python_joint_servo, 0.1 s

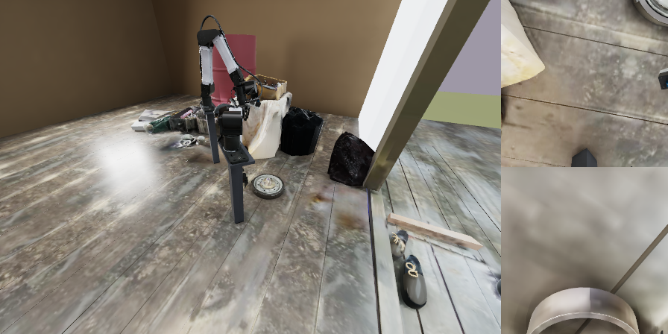R joints 70 191 82 17 1 -5, 84 -64 18, 0 0 -100, 97 -26 0, 75. L joints -34 96 35 -17 1 1, 221 159 399, 17 -12 -98, -58 -81 0, 40. Camera -146 -899 789, 29 76 -58, 94 -35 0
right.servo_j([1.226, 3.327, 1.439, 0.303, 0.011, -0.079])
right.gripper.move(0.075)
left.servo_j([-0.600, 1.683, 0.606, -0.296, 0.014, 0.025])
left.gripper.move(0.040)

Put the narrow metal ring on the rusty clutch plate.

right.servo_j([1.226, 3.326, 1.459, 0.282, 0.011, -0.074])
